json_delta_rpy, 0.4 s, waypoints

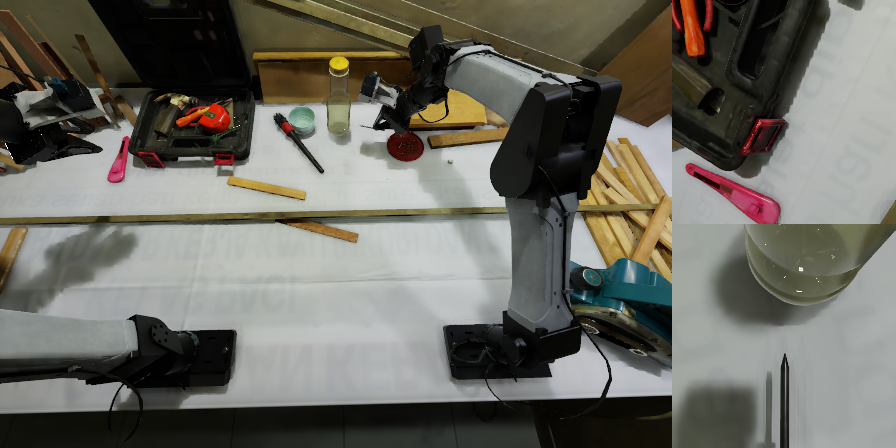R 538 -114 55, 20 52 -83, 96 -27 6, 3. L 369 459 204, 45 -13 -88, -84 -38 -38, 35. Camera 63 10 539, 36 -1 -93, -2 -100 0

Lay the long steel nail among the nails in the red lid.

{"right": {"position": {"x": -23.7, "y": -75.6, "z": 19.2}, "rotation": {"roll": 0.2, "pitch": -1.7, "yaw": -6.0}, "grip": 0.00}, "left": {"position": {"x": 0.0, "y": 0.0, "z": 0.1}, "grip": 0.38}}
